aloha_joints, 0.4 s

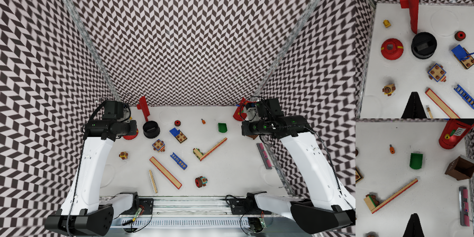R joints 7 76 90 -71 3 3, 309 -270 278, 53 3 -85, 6 -100 1, 0. L joints 0 73 87 -68 -1 -2, 311 311 283, 57 2 -82, 4 -100 1, 0. Camera -44 66 797, 63 1 -78, 0 -100 -1
[-0.005, 1.282, 1.520, -1.188, -0.018, -0.039, 0.00, 0.127, 1.329, 1.566, -1.237, 0.044, 0.060, 0.00]

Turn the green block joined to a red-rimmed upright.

[-0.009, 1.293, 1.573, -1.291, -0.001, -0.019, 0.00, 0.142, 1.345, 1.633, -1.355, 0.058, 0.080, 0.00]
